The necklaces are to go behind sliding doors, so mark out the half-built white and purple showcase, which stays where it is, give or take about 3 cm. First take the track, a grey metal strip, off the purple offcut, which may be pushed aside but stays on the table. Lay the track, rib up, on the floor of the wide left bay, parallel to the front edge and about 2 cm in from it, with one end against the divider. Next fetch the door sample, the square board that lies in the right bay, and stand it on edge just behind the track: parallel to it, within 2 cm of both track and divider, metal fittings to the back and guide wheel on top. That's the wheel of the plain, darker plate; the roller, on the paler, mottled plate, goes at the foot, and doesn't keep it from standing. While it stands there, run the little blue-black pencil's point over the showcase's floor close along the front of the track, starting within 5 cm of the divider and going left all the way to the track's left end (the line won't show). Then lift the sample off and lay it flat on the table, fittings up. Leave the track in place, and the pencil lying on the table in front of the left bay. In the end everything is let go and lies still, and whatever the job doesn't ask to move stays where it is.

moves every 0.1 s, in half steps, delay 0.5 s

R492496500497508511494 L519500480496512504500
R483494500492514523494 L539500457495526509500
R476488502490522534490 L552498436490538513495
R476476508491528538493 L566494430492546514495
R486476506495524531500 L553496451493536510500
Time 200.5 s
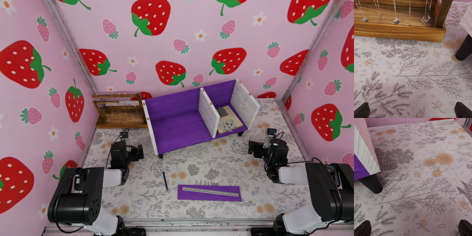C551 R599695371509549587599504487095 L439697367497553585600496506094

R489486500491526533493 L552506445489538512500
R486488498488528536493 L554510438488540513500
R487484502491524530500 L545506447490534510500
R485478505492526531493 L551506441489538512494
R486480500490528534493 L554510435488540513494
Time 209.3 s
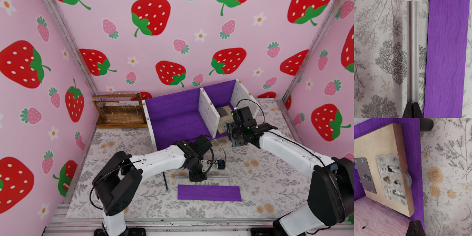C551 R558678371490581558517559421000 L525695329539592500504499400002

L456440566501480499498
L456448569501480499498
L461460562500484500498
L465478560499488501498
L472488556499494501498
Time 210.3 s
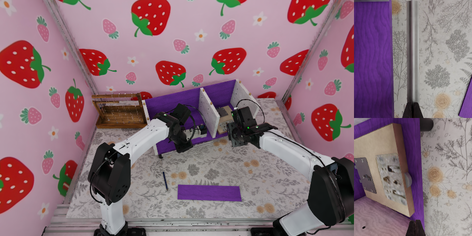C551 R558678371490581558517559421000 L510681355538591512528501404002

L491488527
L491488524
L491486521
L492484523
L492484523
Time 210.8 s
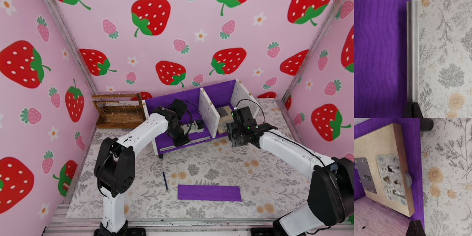C551 R558678371490581558517559421000 L508682363538592512529501404002

L495484517
L496484510
L497484506
L497482506
L497482506
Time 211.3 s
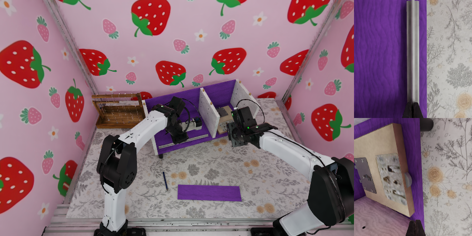C551 R558678371490581558517559421000 L506683366538592512529500404002

L497484506
L497492503
L500496500
hold
hold
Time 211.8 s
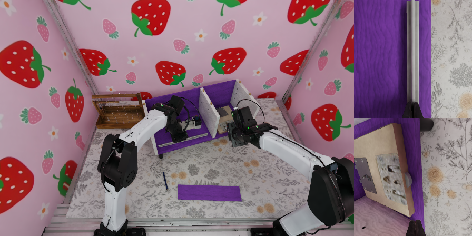C551 R558678371490581558517559421000 L506682368538592512528501404002

hold
hold
R494502524499498499500 L513514501
R487506548497494497500 L526528502
R479510571497492497500 L530534504
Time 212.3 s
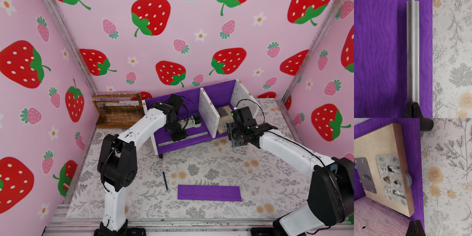C551 R558678371490581558517559421000 L506681368538592512529500404002

R479516577494492497500 L528536505
R485514563493494499500 L523528502
R487514563490496499500 L520520505
R490516562489496497500 L521514507
R493518554489496497500 L521510507
R494526552487496496500 L516506507
R494528555484496496500 L514504505
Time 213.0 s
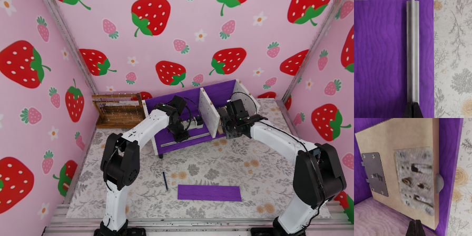C551 R553679383488581558521559422000 L509684369539591512528500404002

R497524550486498498500 L514504505
R497518552490498499500 L512504508504500498516
R498510551497500500500 L509504508504498498516
R492500567503500503500 L506502508504498498512
R497504552503500503500 L500504506
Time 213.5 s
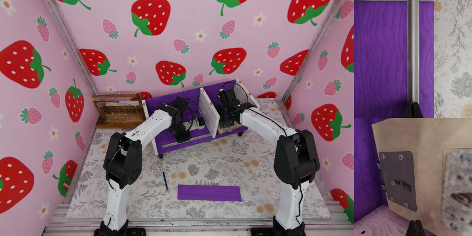C551 R548680398487582556523558422000 L510686369538592510529499404002

R497522555503500503500 L494504503501498501519
R499538557503502503500 L490504502501498501519
R501536545 L492504500500498503510
R508548521494502500500 L489474497
R514548505490502499500 L486444495
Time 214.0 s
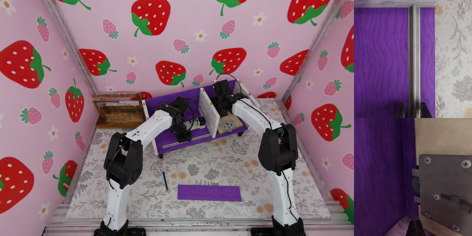C551 R543679413485580559524560424000 L512686370539591512529500404017

R514534502493502499500 L484444496
R514528502 L480456472499484501500
R514522502 L470476444494470503500
R522534477482502496500 L463484432493458504500
R531552453469502492500 L469476443501452501500
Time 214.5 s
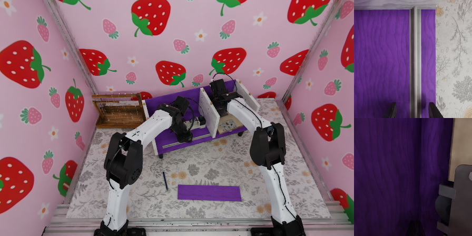C551 R540684421485578560523562425000 L512684370540591513529501404035

R533558445464502491500 L478476465506458500500
R534554438462502491500 L474488467506454500500
R536558427453502488500 L469496463506448500500
R540562414447502486500 L463500451504442501500
R544566404443502484500 L463496451506440500500
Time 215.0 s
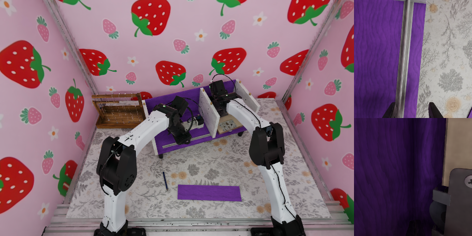C551 R541687419486581556524558422000 L508679361536592514542497409035

R547568398443502484500 L464494460507438498500
R548566394440504485500 L459502461507436498500
R546560403446504487500 L457510464506434500500
R544556410449504487500 L455514466506434500500
R541552423457504490500 L453518469507434501500
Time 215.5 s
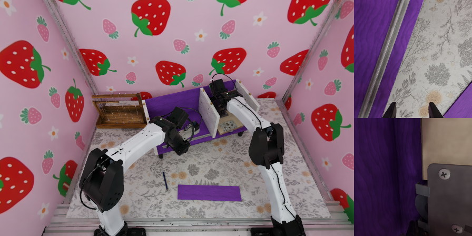C551 R542686415487585551526552419000 L505680352531593521563497422035

R538548428464504491500 L453520469507434501500
R544552407460504490500 L450524472507434501500
R552556378454504487500 L448526473507434501500
R549556384453504488500 L446530476507434501500
R544554404456504488500 L444532475507434501500
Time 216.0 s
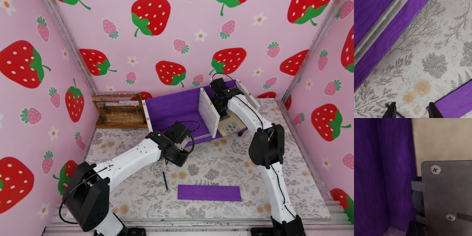C551 R543685410488589543527545415000 L500683341522593530585497448035

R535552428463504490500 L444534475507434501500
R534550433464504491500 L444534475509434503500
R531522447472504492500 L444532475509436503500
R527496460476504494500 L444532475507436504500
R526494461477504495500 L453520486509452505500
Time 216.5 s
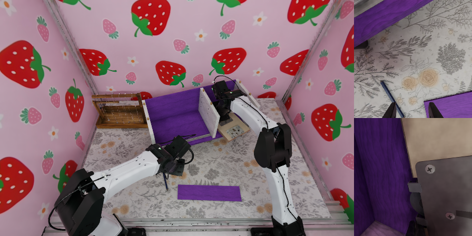C551 R546686403489592539528540413000 L492690333508594534599498484035

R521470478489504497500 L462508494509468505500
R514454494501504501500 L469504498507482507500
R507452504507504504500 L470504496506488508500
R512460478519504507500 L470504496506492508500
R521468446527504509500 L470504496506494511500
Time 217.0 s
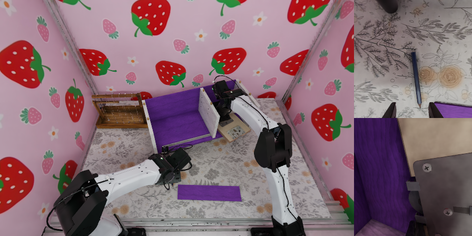C551 R547684401490593535529536411000 L487697327496594534598497518035

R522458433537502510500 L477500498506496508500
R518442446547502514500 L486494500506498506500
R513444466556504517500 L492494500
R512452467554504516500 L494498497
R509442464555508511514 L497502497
